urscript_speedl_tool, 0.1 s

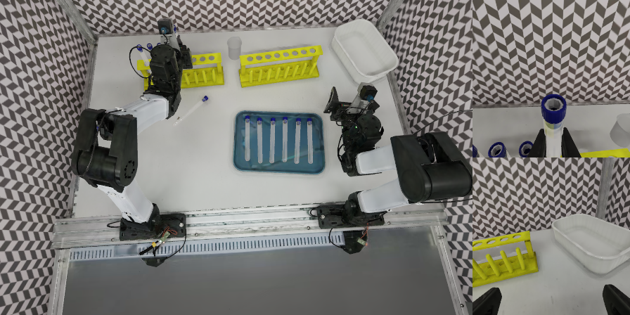R 348 696 427, 8 10 99, 99 7 -8, 92. L -181 635 571, -2 16 99, 100 -1 2, 15. Camera 836, 0 95 30, 100 0 0

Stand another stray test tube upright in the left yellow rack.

speedl(in_tool([0.000, 0.000, 0.000, 0.00, 0.00, 0.00]), a=5) # right
rq_move(0) # right
speedl(in_tool([-0.094, -0.001, 0.018, 0.00, 0.00, 0.00]), a=5) # left
rq_move(255) # left
